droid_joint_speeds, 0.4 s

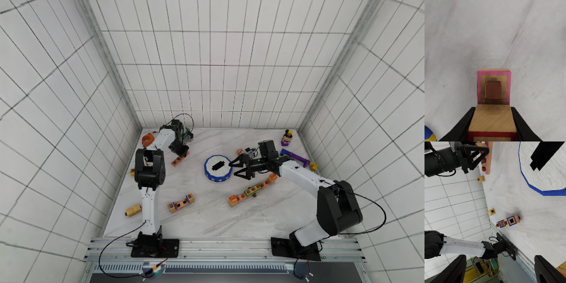R joints 27 90 59 -18 -54 55, 303 -44 181, 7 89 -45, -18 -43 -89, 70. L joints -6 128 108 -60 7 29, 470 234 71, 15 -13 -98, -58 -81 2, 31. Camera -129 61 893, 65 0 -76, 0 -100 0

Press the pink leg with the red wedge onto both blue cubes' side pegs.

[0.00, 0.00, 0.00, 0.00, 0.00, 0.00, 0.24, -0.07, -0.47, -0.57, 0.09, 0.01, 0.11, 1.00]
